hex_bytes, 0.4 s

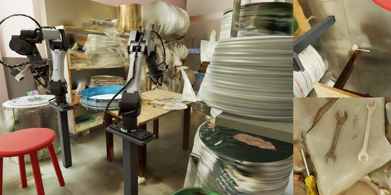R 75 179 1192, 31 90 30, 62 5 -78, 43. L -476 125 866, 42 88 -22, -52 43 74, 92. Camera 325, 0 22 98, 100 0 0

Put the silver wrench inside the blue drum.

8808649587F480881F85E80080080080080080000F
